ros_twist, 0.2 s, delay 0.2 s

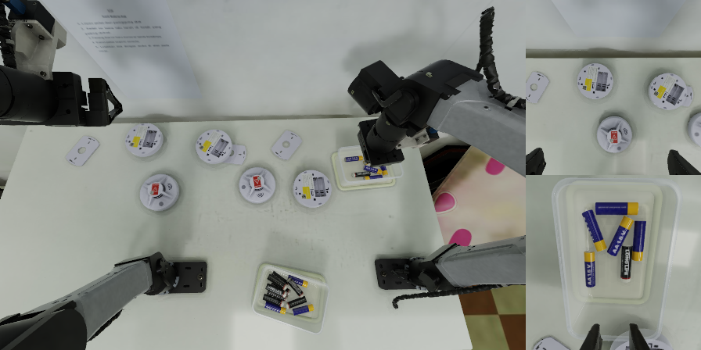R 268 -184 116, 4 -13 -99, -99 -12 -3, 22. L 275 352 307, 49 2 -87, 0 -100 -2, 93. Camera 43 73 624, 33 -1 -94, -2 -100 0

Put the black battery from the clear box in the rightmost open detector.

right_twist: {linear: {x: -0.002, y: 0.002, z: -0.019}, angular: {x: -0.01, y: 0.00, z: -0.04}}
right_gripper: {position: 0.022}
left_twist: {linear: {x: 0.000, y: 0.000, z: 0.000}, angular: {x: 0.00, y: 0.00, z: 0.00}}
left_gripper: {position: 0.093}
